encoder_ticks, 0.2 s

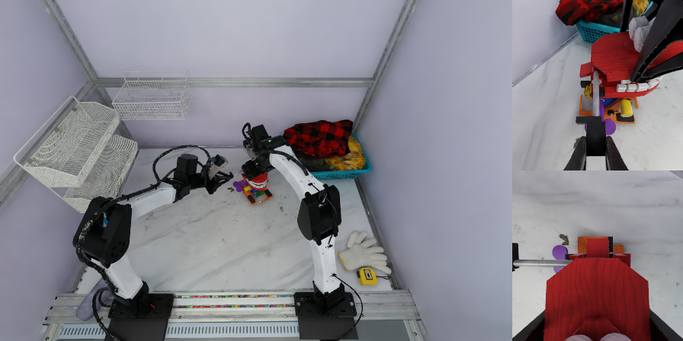R joints 26 121 117 -63 -3 -5, 445 -78 175, 32 21 -92, 53 -85 -1, 80. L joints -21 103 66 2 32 22, 426 44 161, 46 -74 -49, -85 -52 -2, 17. Camera -105 -70 883, 62 -1 -79, -1 -100 1
2347,3422,3384,1331,2015,1989,80,1810,3223,2801,2071,2407,2299,17

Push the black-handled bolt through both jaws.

2343,3418,3376,1338,2029,1989,38,1823,3195,2774,2058,2425,2311,0
